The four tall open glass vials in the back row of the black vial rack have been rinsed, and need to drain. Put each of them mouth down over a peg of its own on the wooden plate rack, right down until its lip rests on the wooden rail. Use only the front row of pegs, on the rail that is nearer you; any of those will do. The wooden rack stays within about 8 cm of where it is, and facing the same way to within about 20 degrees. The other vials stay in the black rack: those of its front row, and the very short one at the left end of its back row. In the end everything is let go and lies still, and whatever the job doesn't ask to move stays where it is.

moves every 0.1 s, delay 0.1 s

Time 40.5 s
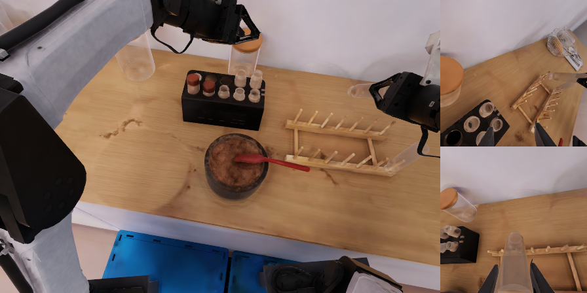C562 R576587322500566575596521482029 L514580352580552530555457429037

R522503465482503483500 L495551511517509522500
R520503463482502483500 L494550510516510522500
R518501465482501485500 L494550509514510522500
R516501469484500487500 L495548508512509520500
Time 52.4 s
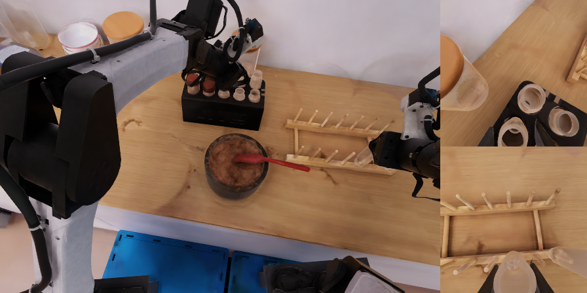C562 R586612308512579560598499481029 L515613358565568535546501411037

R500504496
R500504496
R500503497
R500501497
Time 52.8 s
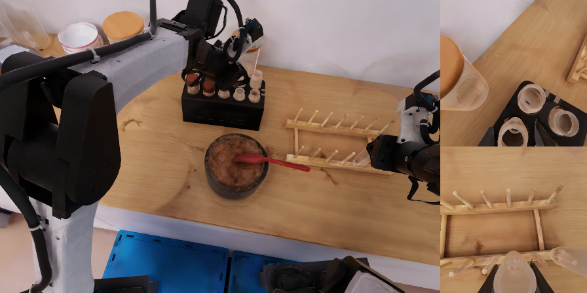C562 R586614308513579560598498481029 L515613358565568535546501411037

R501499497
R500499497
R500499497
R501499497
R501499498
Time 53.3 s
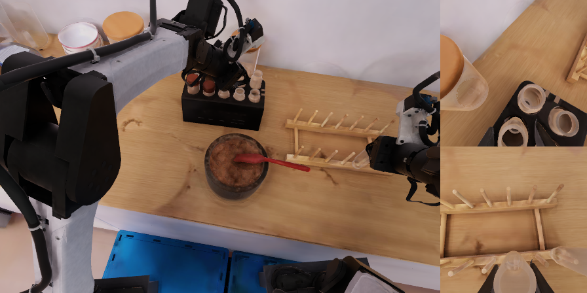C562 R586614307513579561598498481029 L515613358565568535546501411037

hold
hold
hold
hold
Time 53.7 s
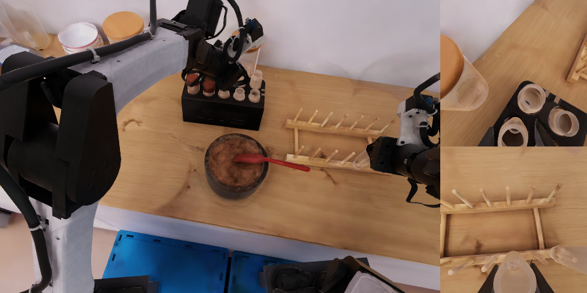C562 R586614307513578561598498481029 L515613358565568535546501411037

hold
R500500500501500500531 L500499500500500500494
R500500500501500500531 L500500500500500500494
R500500499500500500517 L500499500500500500488
R499501500 L500500500500500500488
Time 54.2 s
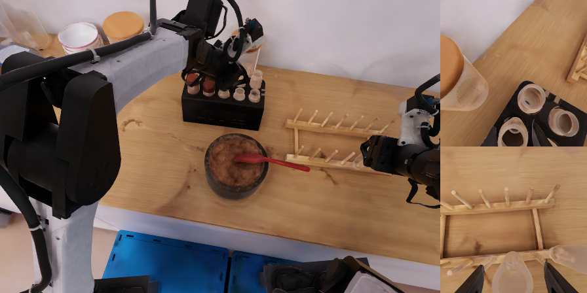C562 R586614307514578561598498480059 L515613358565568535546501411028

L500500500500500500488
L500500500500500500494
L500500500500500500494
L500500500500500500494
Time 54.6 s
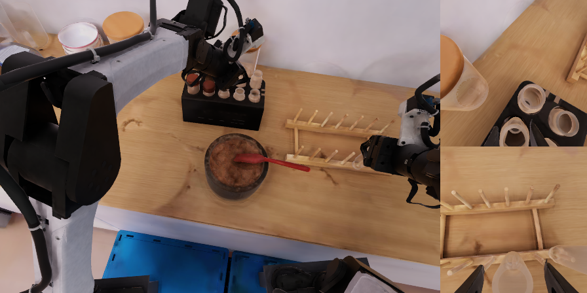C562 R586614307514578561598498480059 L515613358565568535547501411028

L500500500500500500504
R499495500 L501490503501500499500
R499489500 L502481505503500499500
R500471501 L502468505503500499500
R503450505503500498500 L502456504504500498500
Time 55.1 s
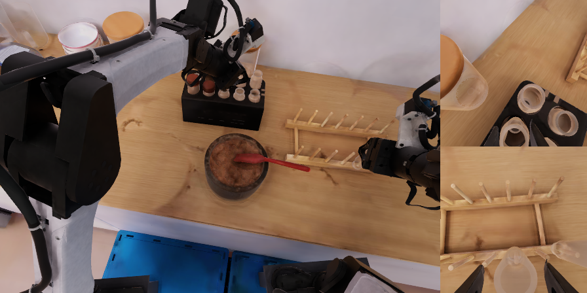C562 R585614305511581557598500480059 L515611358564569534547500412028

R506442514508500497500 L501447503507500497500
R505448518511500498500 L500442501508500496500
R502464521513501502500 L500435499510500495500
R500474523515501504500 L499431498512500495500
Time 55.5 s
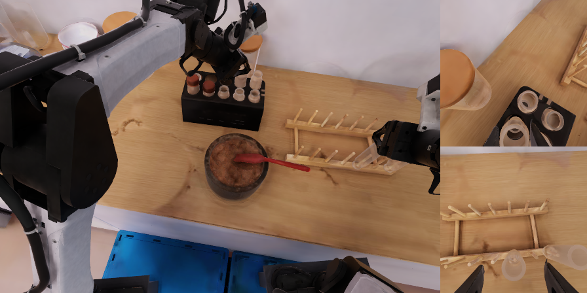C562 R586600309513576563598501480059 L515601357565567536547502412028

R499476526517501505500 L499432496511500494500
R496479525516500507500 L499436494510499493500
R493483522515499509500 L501445493504497490500
R491487521514498510500 L503452492498496486500
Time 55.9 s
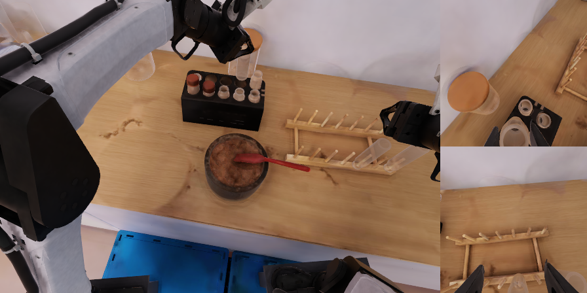C562 R587592317512562578598508479059 L514585356567561542548507413028

R490490519513497511500 L507465492491494484500
R489491518512497511500 L509473492486494482500
R488490517512496512500 L510477493483493481500
R488490517512496512500 L510478493481493480500
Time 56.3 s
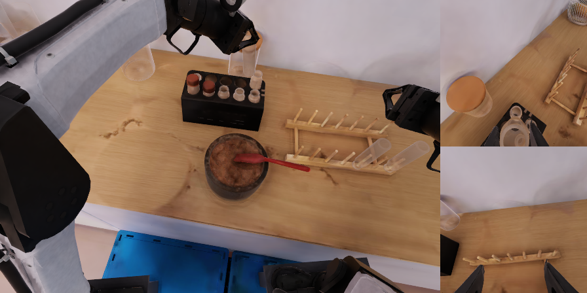C562 R586586323506548587597518483059 L516580354572556540555490417028

R487490515512494512500 L510479492480493480500
R485490514512493512500 L510479492480494480500
R484489512511492512500 L509480492479494481500
R483489511510492512500 L509482491478495482500
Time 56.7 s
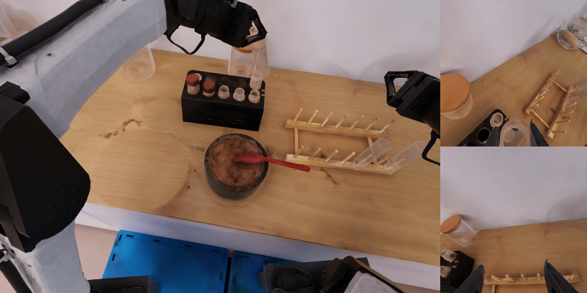C562 R583580328498533595596528492059 L519577352578551536557464426028

R482489509510491511500 L508482492477495482500
R481489508510490511500 L508481492477495482500
R479490506509489511500 L507481493477496483500
R478490505509488511500 L507482493476496484500
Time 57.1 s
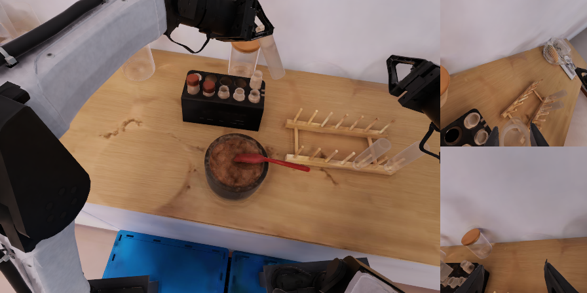C562 R579573331489517598594535505059 L521575350584546530554440441028

R476490502508487510500 L506482493476496484500
R475491501507486510500 L506481494476496484500
R474492499507485509500 L506482494476497485500
R474492497506484509500 L505483494475498486500
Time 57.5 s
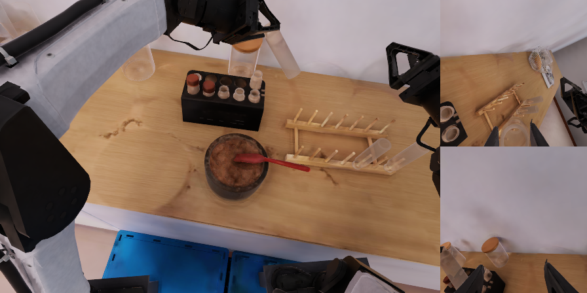C562 R574566331476502597590538521059 L523572348588541524547421461028

R473494495505484509500 L505483494475498486500
R472494493504483508500 L505482495475498486500
R471496491503482507500 L504484495474499487500
R471498489503482506500 L503486494473499488500
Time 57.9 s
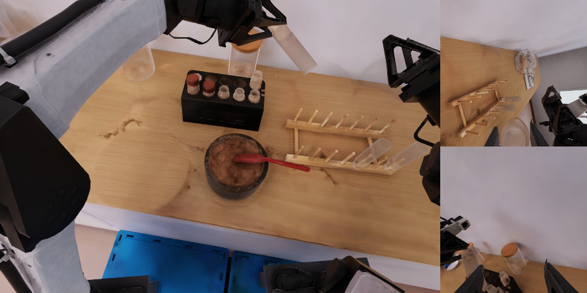C562 R567561328462490592584539539059 L525569345592535518538409483028

R471500487502481506500 L503486494473500489500
R471502485500481505500 L503487495473500489500
R471504484498481504500 L503486495473501490500
R470505482498481503500 L503489495473501491500
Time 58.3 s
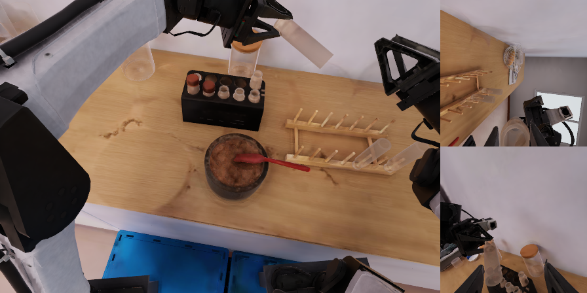C562 R558558323446483583575536556059 L527565342595529511529405508028

R469507489498484502500 L502491497476501492500
R468509497496486502500 L502495498479501493500
R471508507497491502500 L501498501485501495500
R477506513499496501500 L500502502490501497500
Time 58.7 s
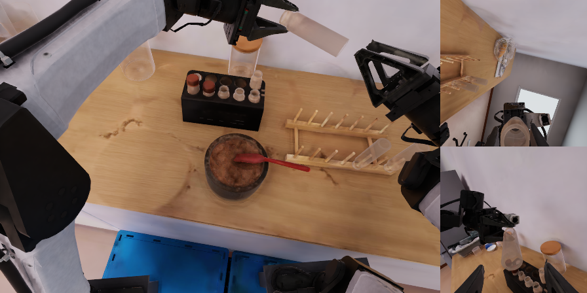C562 R548559319433484572564536568059 L528561340597524506522406526028

R483504517 L499504503493501499500
R489501518502503500500 L499505504496501499500
R495497515503504499500 L499505505497501499500
R497495514503504499500 L499505505
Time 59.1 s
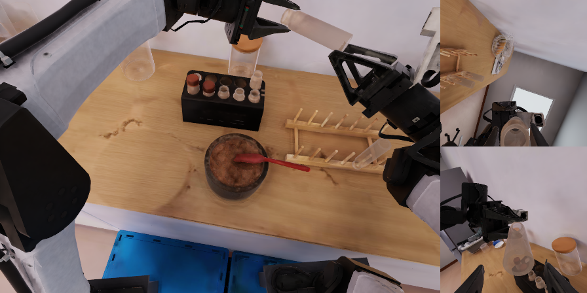C562 R542562322431485571561540568059 L528561339597524505521407530028

R497493514504504499500 L499505505
R496492514504503499500 L498502505
R496492514504503499500 L498498503
R496492514504503499500 L498495502
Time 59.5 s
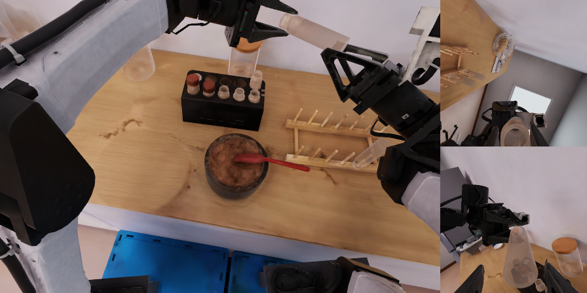C562 R540562324431485571561540568059 L528563340597524504521408532028

R496492513504503498500 L500496500
R498492511503503498500
R499491510504503498500
R500490508504503499500
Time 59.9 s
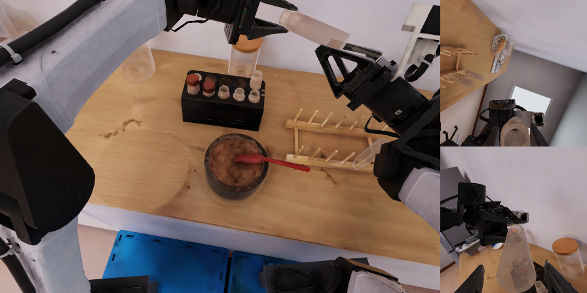C562 R539563326432485571562541568059 L528562340597523504521407531028

R500490507504503499500
R500491507504502499500
R500491507504502499500
R500493506503502499500
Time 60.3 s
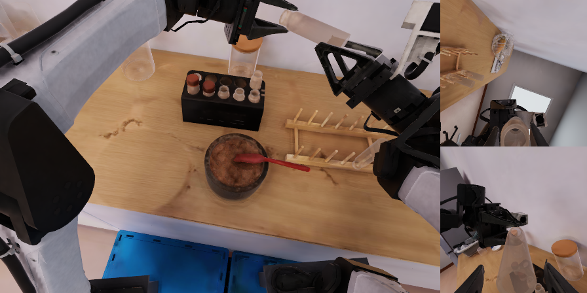C562 R539562327432484572562539567059 L528562340597523504521407531028

R500495503
R500497501
hold
hold
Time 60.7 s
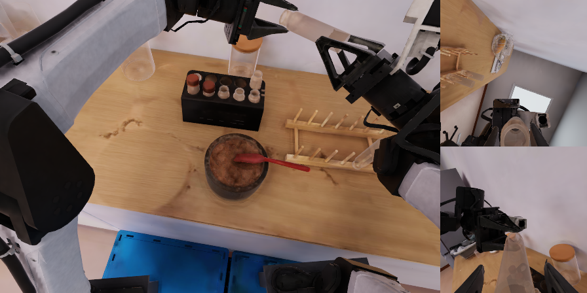C562 R539560328433483573564537567059 L528562340597523504521407531028

hold
R500500500500500500494
R500500500500500500494
R500500500500500500488
R500500500500500500488
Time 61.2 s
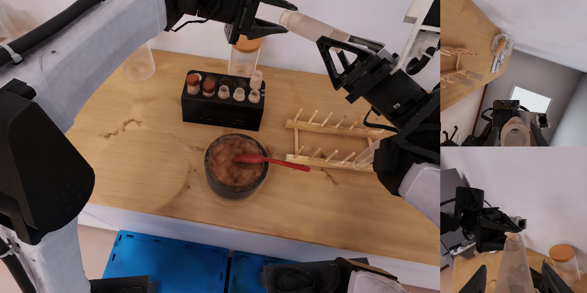C562 R539560328433483573564537567049 L528562340597523504521407531028

R500500500500500500488
R500500500500500500488
R500500500500500500488
R500500500500500500488
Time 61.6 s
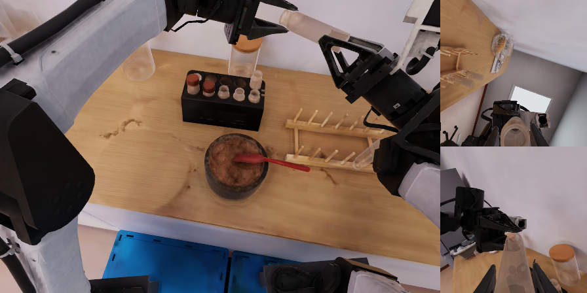C562 R539560328433483573564537567030 L528562340597523504521407531028

R500500500500500500488
R500500500500500500488
R500500500500500500494
R500500500500500500494
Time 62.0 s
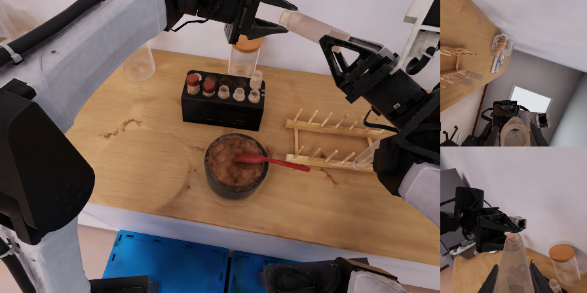C562 R539560328433483573564537567029 L528562340597523504521407531028

R500500500500500500494 L500501500500500501527
R500500500500500500504 L500501500500500501527
L499500501500500500516
L500499501
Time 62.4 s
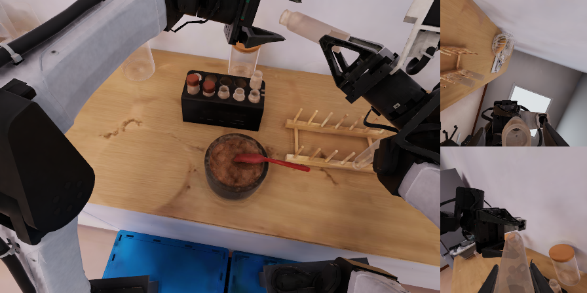C562 R539560328434483573564537567029 L528563340597523504521408532053

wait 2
R502500498 L493498500
R504500496 L485496500
R507499493 L472494500502500501500
R510499490 L462491498504501501500
R512500496498503500500 L471490499513502501500
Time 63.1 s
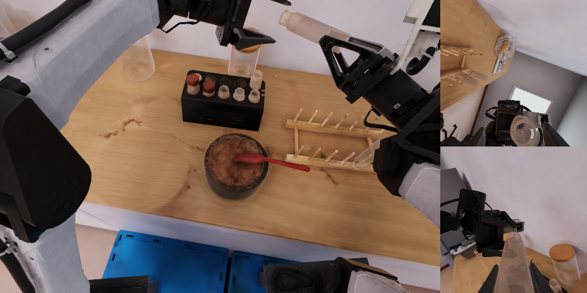C562 R540560327433483573564537567029 L521566342596527505524410537054

R512502502495505501500 L485490500522503502500
R515504511492510501500 L498495499527504505500
R521501517492516499500 L503501500528503507500
R524500517493519495500 L506505503530503509500
